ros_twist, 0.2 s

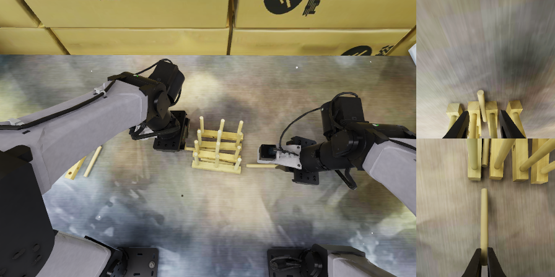R 230 -172 52, 12 38 -92, 99 -9 9, 8. L 296 84 44, 2 -24 -97, 99 -13 5, 37. Camera 78 10 572, 40 1 -92, 1 -100 0

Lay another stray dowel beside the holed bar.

right_twist: {linear: {x: 0.000, y: 0.000, z: 0.000}, angular: {x: 0.00, y: 0.00, z: 0.00}}
right_gripper: {position: 0.000}
left_twist: {linear: {x: -0.010, y: -0.008, z: -0.028}, angular: {x: 0.04, y: 0.08, z: -0.04}}
left_gripper: {position: 0.037}
